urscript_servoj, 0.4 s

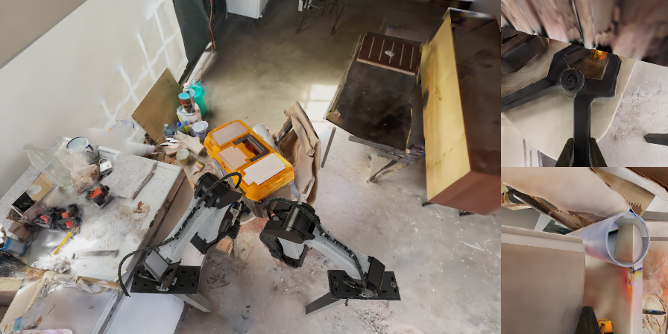R joints 65 153 41 79 67 103, 284 -73 -81, 97 -10 -21, -23 -30 -93, 0. L joints -39 153 26 84 -6 -9, 269 109 -149, 63 -40 -67, -49 -87 6, 13. Camera -151 34 910, 54 2 -84, 3 -100 -1
servoj([1.1262, 2.6684, 0.7144, 1.3721, 1.1672, 1.7899]) # right
rq_move(255) # right
servoj([-0.6886, 2.6655, 0.4565, 1.4712, -0.0962, -0.1577]) # left
rq_move(218) # left

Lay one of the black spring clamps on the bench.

servoj([1.1316, 2.6500, 0.7270, 1.5140, 1.1866, 1.8200]) # right
servoj([-0.9205, 2.4945, 0.3392, 1.2596, -0.3455, -0.3910]) # left
rq_move(255) # left
